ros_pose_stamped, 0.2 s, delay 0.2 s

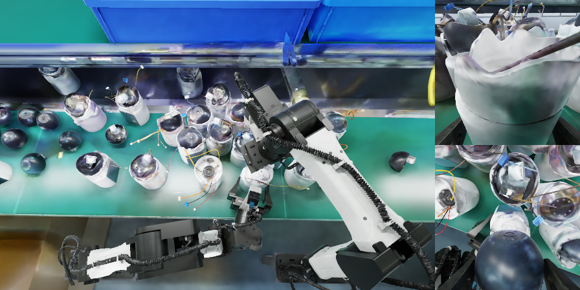R 271 -146 216, 12 6 -99, 40 -91 0, 72. L 240 -144 47, 96 -27 -8, -27 -96 -2, 88. Camera 43 -33 825, 39 1 -92, 1 -100 0
right_pose: {position: {x: 0.2706, y: -0.1462, z: 0.2162}, orientation: {x: -0.976, y: -0.206, z: -0.065, w: 0.016}}
right_gripper: {position: 0.0721}
left_pose: {position: {x: 0.2395, y: -0.1438, z: 0.0475}, orientation: {x: 0.726, y: -0.107, z: 0.674, w: 0.086}}
left_gripper: {position: 0.0881}

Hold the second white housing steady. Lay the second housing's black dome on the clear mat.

right_pose: {position: {x: 0.2762, y: -0.2011, z: 0.2430}, orientation: {x: -0.987, y: -0.144, z: -0.070, w: 0.002}}
right_gripper: {position: 0.0678}
left_pose: {position: {x: 0.2395, y: -0.1438, z: 0.0475}, orientation: {x: 0.727, y: -0.107, z: 0.673, w: 0.086}}
left_gripper: {position: 0.0848}
